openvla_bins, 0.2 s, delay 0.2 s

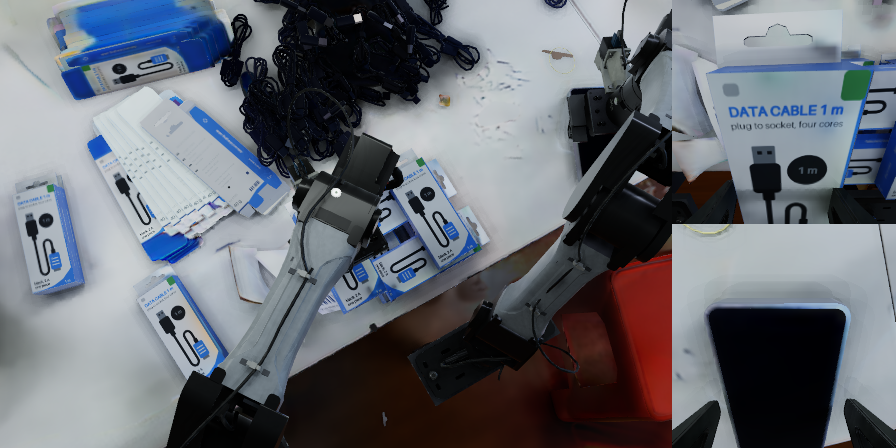R 404 -142 1100, -1 20 98, 100 -7 2, 92. L 3 39 970, 0 22 98, 88 -46 11, 62. Camera 1078, 0 -20 -98

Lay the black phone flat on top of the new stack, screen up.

128 128 128 128 128 128 232 129 130 135 127 127 128 165
